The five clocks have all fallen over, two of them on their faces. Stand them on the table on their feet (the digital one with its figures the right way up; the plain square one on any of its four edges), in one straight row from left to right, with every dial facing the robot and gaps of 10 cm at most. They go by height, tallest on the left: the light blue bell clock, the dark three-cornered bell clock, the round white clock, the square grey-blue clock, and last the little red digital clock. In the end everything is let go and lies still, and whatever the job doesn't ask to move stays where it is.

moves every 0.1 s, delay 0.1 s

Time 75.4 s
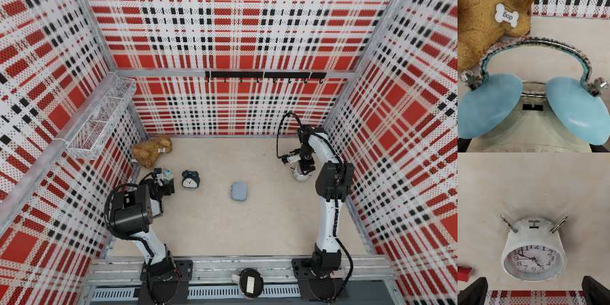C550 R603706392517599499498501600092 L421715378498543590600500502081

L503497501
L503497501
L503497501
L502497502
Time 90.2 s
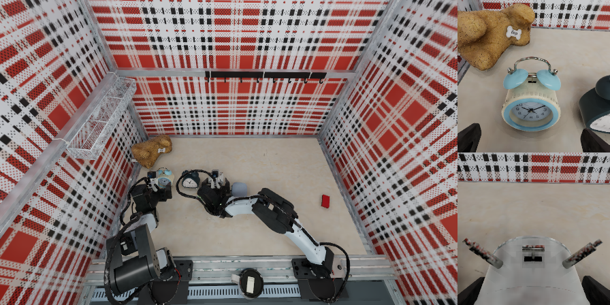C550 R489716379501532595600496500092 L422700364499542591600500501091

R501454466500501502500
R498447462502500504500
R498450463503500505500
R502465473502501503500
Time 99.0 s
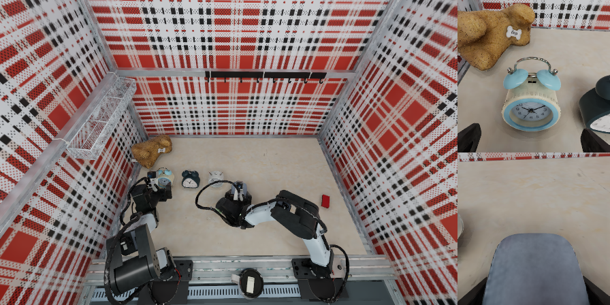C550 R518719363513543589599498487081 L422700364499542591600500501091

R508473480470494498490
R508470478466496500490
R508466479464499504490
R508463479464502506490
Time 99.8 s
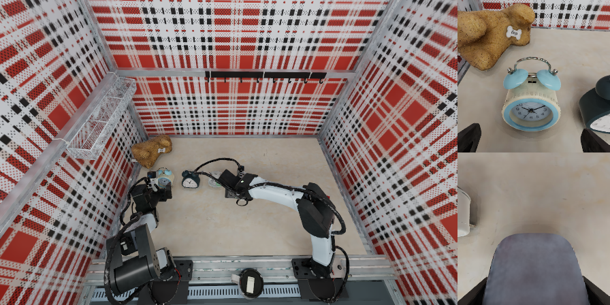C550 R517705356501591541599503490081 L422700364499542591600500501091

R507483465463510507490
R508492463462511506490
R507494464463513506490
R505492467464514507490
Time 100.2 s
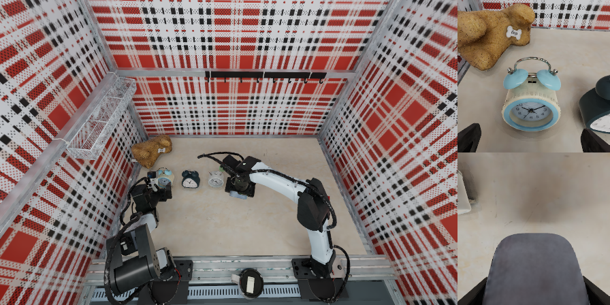C550 R516703350495600506597506478081 L422700364499542591600500501091

R502492471466515509490
R501494474466516509490
R502501482470516508490
R502507491473515507490
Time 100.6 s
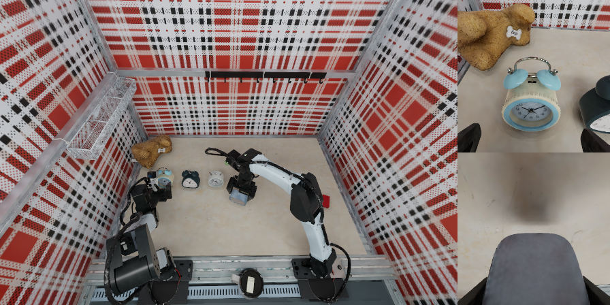C550 R516706346484595475592505460081 L422700364499542591600500501091

R502511492481511504490
R502511491488507502490
R501505488494503500490
R501502488496501500490
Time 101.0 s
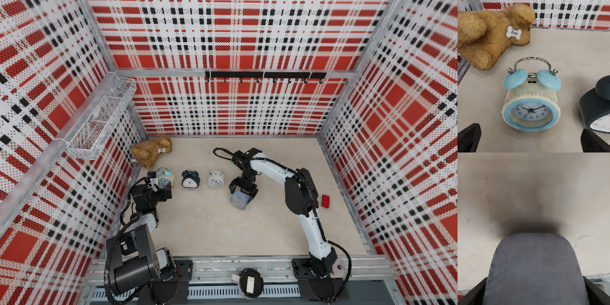C550 R518713346477590462587501451081 L422700364499542591600500501091

R502500490
R503501490
R503500490
R503500490499499497490
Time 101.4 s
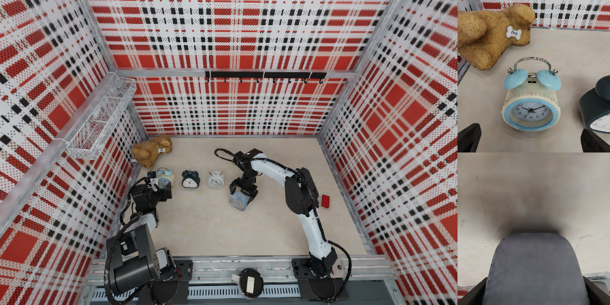C550 R517713346475588461586502449081 L422700364499542591600500501091

R503500490500498496490
R503500490500498496490
R503500491500498496490
R503500491500498496490
R503500491500498496490
R503500491500498496490
R502500494500499498490
R500500498500500499490
R500500498500500499514
R500500498500500499512
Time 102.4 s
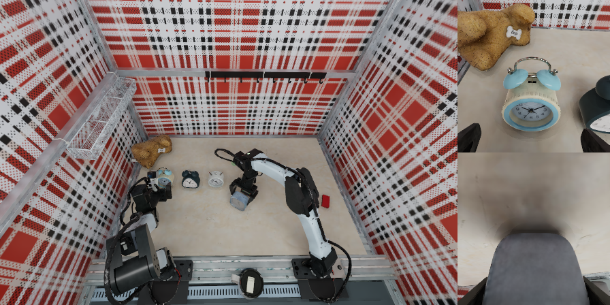C550 R517713346475588461586502449081 L422700364499542591600500501091

R500500498500499499511
R501499496
R502499496
R503498496
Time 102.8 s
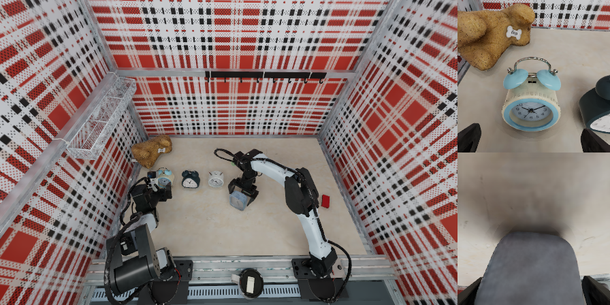C550 R517713346474589461586503449092 L422700364499542591600500501091

R505493496498500498500
R508488495497499497500
R509475499500499499500
R509462505503499501500
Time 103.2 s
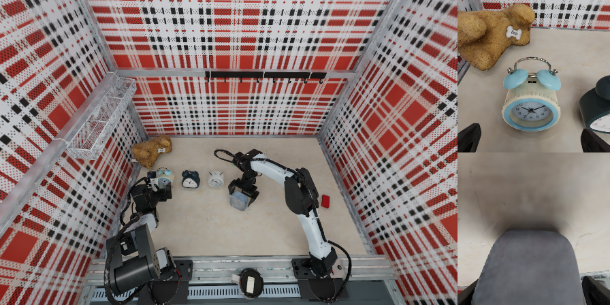C550 R518712345476588459586500449092 L422700364499542591600500501091

R510455515507499504500
R511449521510499506500
R525456529517499506500
R537464532522499505500
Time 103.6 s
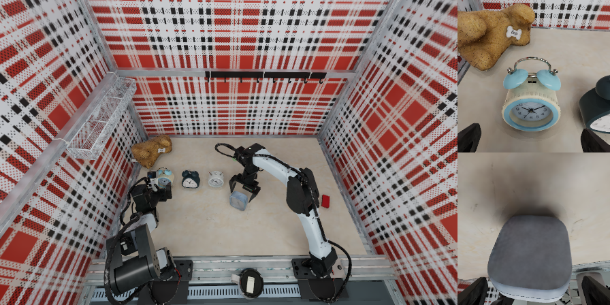C550 R519704350473589463586505449092 L422700364499542591600500501091

R559473525525499501500
R574480520526500498500
R582485517527501495500
R584487519528501493500
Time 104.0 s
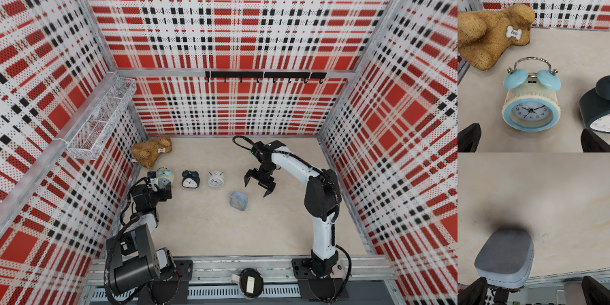C550 R542700352475594478584510447092 L422700364499542591600500501091

R583488522528501491500
R583489522527501488500
R583490521525501486500
R584490519523502485500
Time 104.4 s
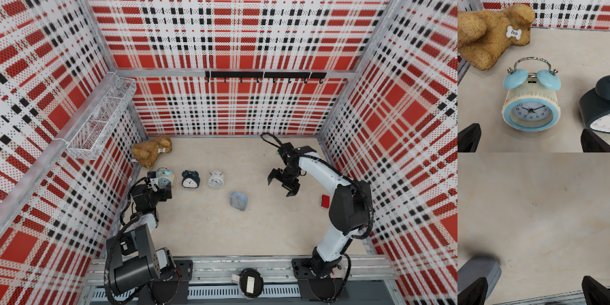C550 R572700354486599499581511443092 L422700364499542591600500501091

R574490516520502486500
R564490514517502487500
R545489513514501490500
R531489512511500493500
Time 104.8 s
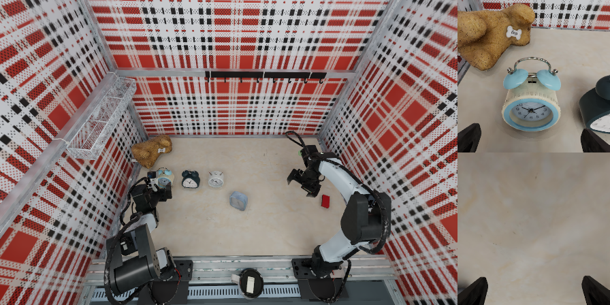C550 R590700355495600508579508439092 L422700364499542591600500501091

R518489511509498495500
R511489509508498496500
R508489508508498497500
R507489507508499497500
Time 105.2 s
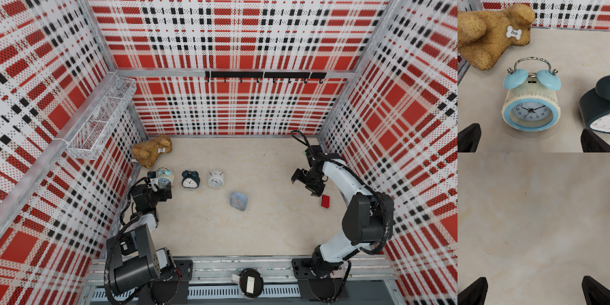C550 R592700356498600509580508440092 L422700364499542591600500501091

R507489507508499498500
R507488507508499498500
R506488507507500498500
R504493505504500498500
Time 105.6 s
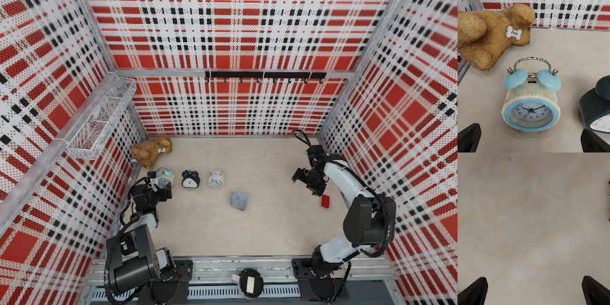C550 R593698357499599515580510441092 L422700364499542591600500501091

R501498503
hold
hold
hold
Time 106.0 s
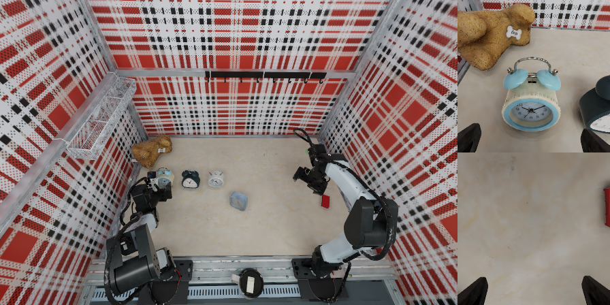C550 R594698358500599516580510441092 L422701363499542591600500501091

hold
L511509489493505501500
L521517479486510502500
L531511472483517505495
L538503469482522508495
L545495470482527511495
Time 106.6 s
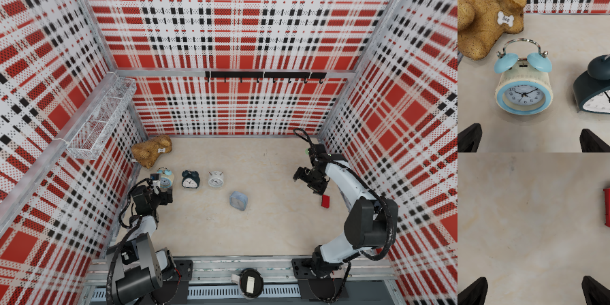C550 R594698358500599516580510441092 L427701358504551586600505492087

L550493469482531512500
L554497468480533513500
L555500467479534513500
L556501469480536513494
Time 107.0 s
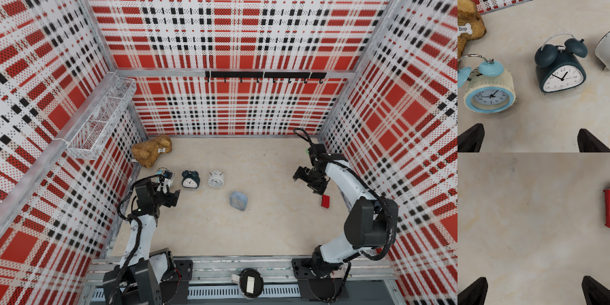C550 R594697358500599517580510441092 L442695353522563574590515460085

L553501471481536514494
L552504473482536515494
L552506475482536515500
L550507476483536515495
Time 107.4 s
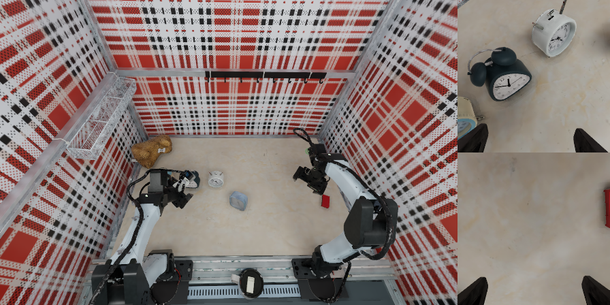C550 R594697358500599516580510441092 L463692349538578550562518423076

L548506479484536514500
L546506481485537514500
L545505481486538513500
L544505481486539513500
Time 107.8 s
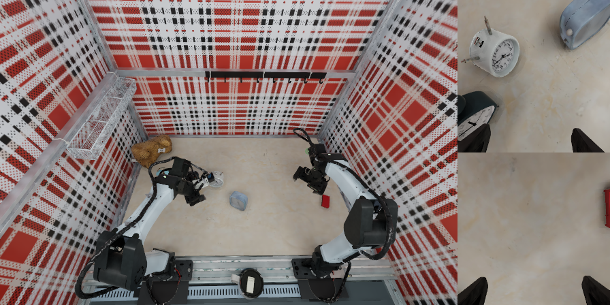C550 R594697358500599516580510441092 L478693348542586527530515406074

L542505481485539513500
L541506482485540512500
L538506482484540512500
L538507485484538511500
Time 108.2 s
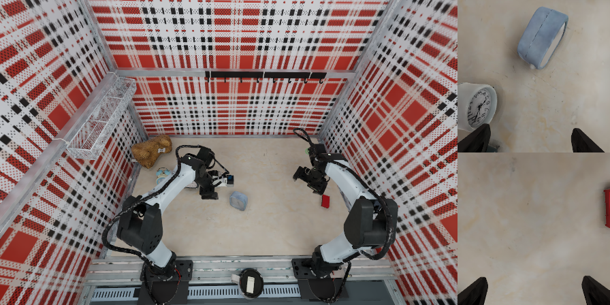C550 R594697358500599516580510441092 L495693349539592503490507401074

L539506490485536510500
L532506490487530508500
L524506489488524507500
L511505485489516506500
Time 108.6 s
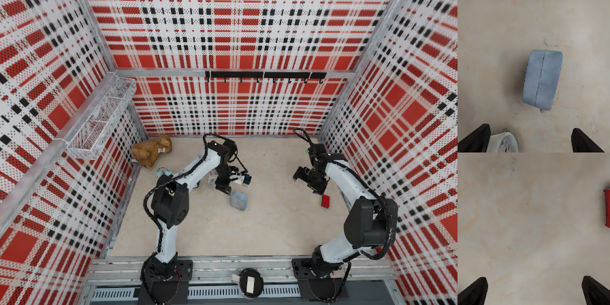C550 R594697358500599516580510441092 L511695355531594486458501409074

L505503485490510505500
L498503482491506505500
L496503481491504505500
L495503481492503504500
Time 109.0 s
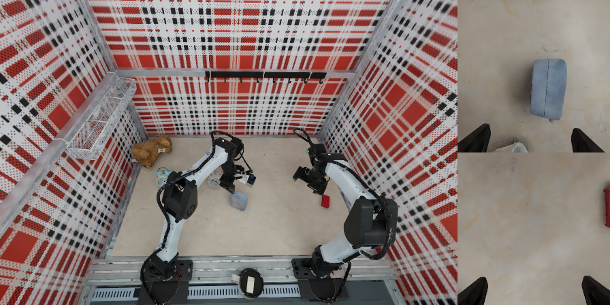C550 R594697358500599516580509441092 L513695355529594483453499411074

L496503483492503504500
L496503484493503504500
L496503484493502504500
L496503486493502503500
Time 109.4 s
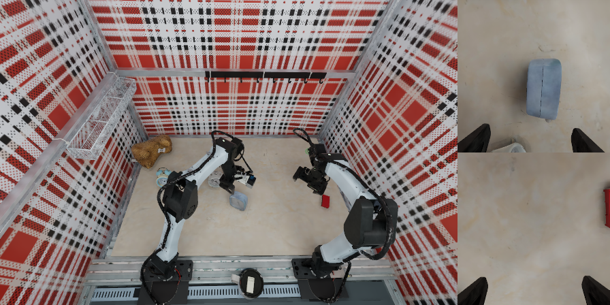C550 R594697358500599516580509441092 L512695353528594481452496412074

L497503490495501502500
L498502494496500501500
L500500497
L501499498
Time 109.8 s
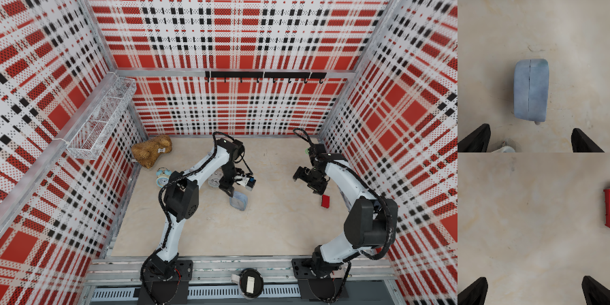C550 R594697358500599516580510441092 L511696351525594477451491413074

hold
hold
hold
hold
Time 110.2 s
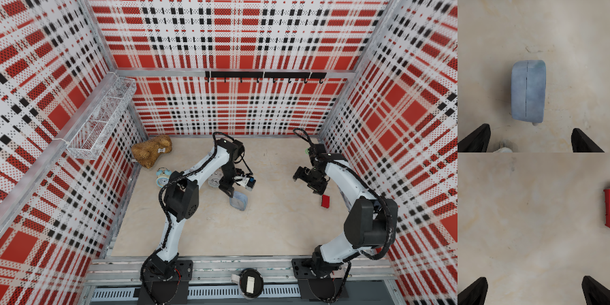C550 R594697358500599516580510441092 L512696350525594476451491413074

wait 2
L504505505502499499500
L508511508504499498500
L510521507504498498500
L510532502
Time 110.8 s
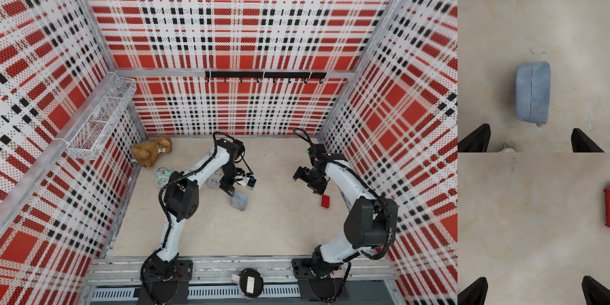C550 R594697358500599516580510441092 L513698351527594478451494413074

L508538496500498501500
L508536495
L506530497500499500500
L504526497
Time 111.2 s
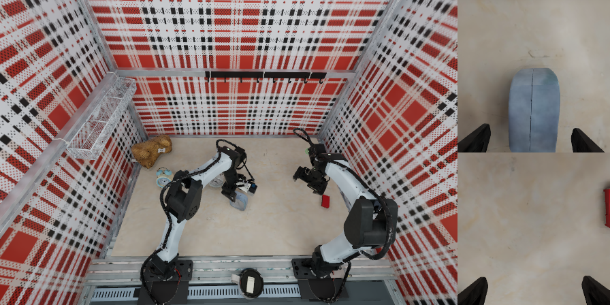C550 R594697358500599516580510441092 L515708349526594476451492413074

L503519499
L501515498500498501500
L501510498
L501507498
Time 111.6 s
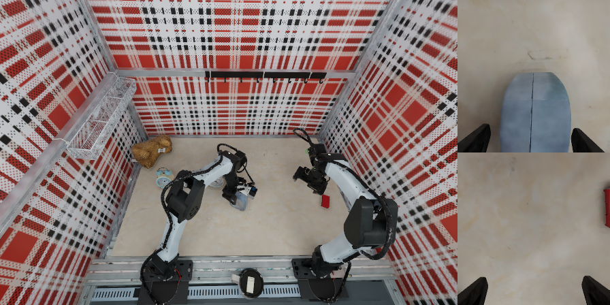C550 R594697358500599516580510441092 L516711349527594477452493413074

L499507498
L498507498
L498507498
L498507498
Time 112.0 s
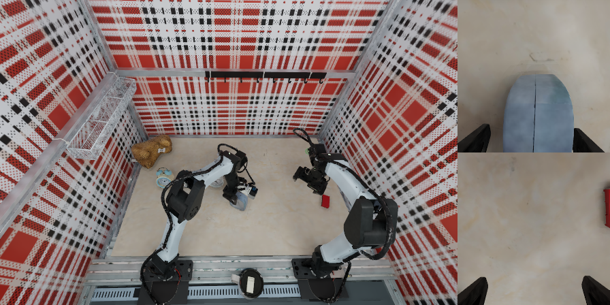C550 R594697358500599516580510441092 L516711349527594477452493413074

L498506498499499501460
L499504499500500501460
L499502500500500500460
L500502500500500500461
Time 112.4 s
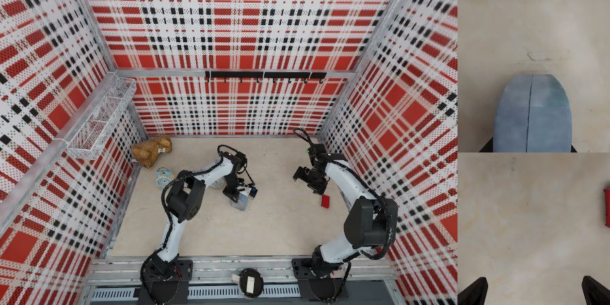C550 R594697358500599516580510441092 L516712348526594477453491412040

L500502500500500500461
L500502500500500500461
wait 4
L497495497498498502490
L494488494496495505490
L496470504497489504490
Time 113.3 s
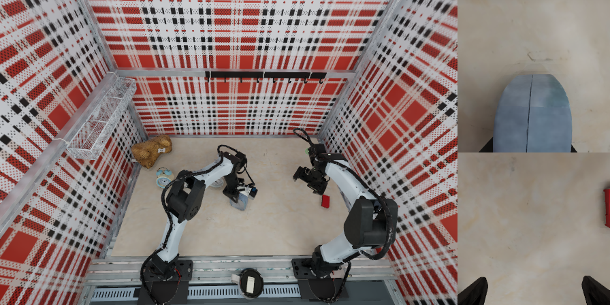C550 R594697358500599516580510441092 L515712348525594476455489411039

L497453514499483504490
L503450539503477501490
L504457555504473500490
L503479568504471499490
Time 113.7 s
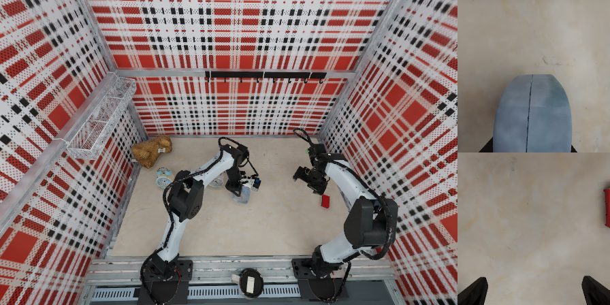C550 R594697358500599516580510441092 L520699361532594486473495404039

L502496573504471498490
L499510554502476499490
L498514537502482499490
L496514517501489500490
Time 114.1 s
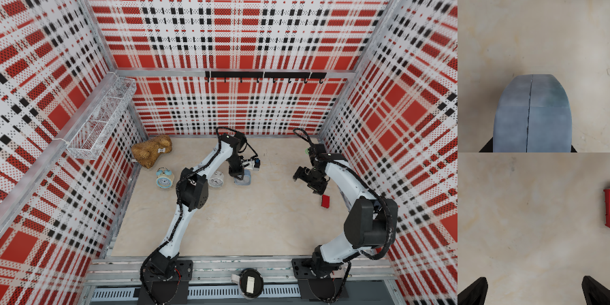C550 R594697358500599516580510441092 L520705376534594493495494400039

L497514509502493500490
L497512506502496500490
L498505506503497499490
L499495509505498498490
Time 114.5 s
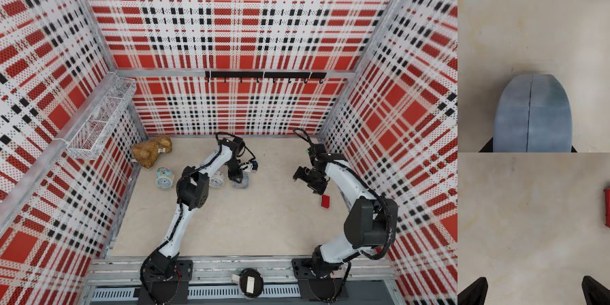C550 R594697358500599516580510441092 L519712376532594491500491400040

L498497507504499499490
L498496507504499499490
L498496507504499499490
L498496507504499499490
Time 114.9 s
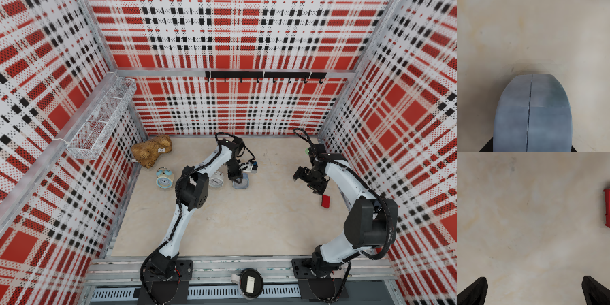C550 R594697358500599516580510441092 L519712375533594492500492400039

L499496507503499500490
L499496507503499500490
L499496508503499500490
L499496507503499500490
L499496507503499500490
L500496506503500500490
L500496506503500500490
L500496506
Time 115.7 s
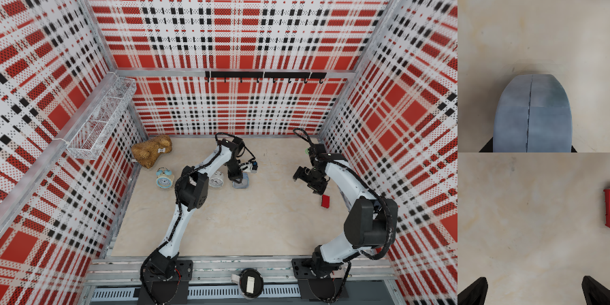C550 R594697358500599516580510441092 L519712376533594494501493400039

L500497504
L501497501
L500498498
L500499497
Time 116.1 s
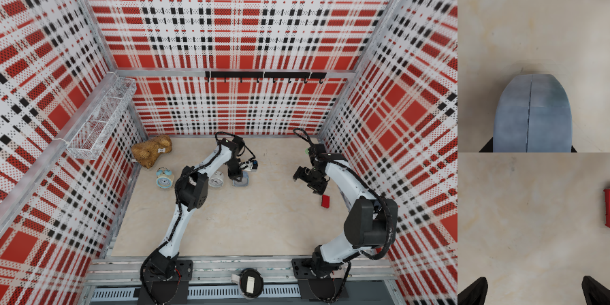C550 R594697358500599516580510441092 L519711378533595497501496400039

L500499496
L500499497
L501499497
L501499498
L501500497
L501500498
hold
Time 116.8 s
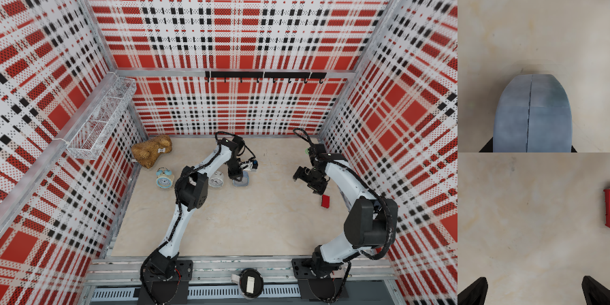C550 R594697358500599516580510441092 L519711378533594496501496400039

hold
hold
hold
hold
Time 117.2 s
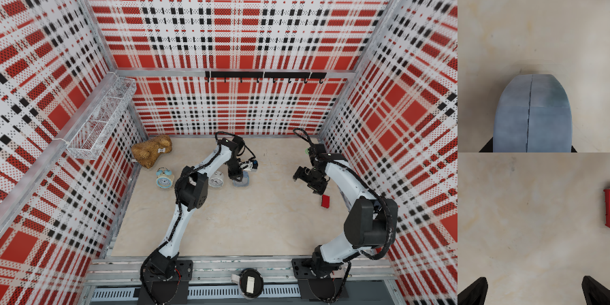C550 R594697358500599516580510441092 L519711378533594496501495400039

L499503500
L499506500
L499506500
L499507499
L499507498499500500533
L499506498499500500533
L500505499500500500529
L499505499
L498505498
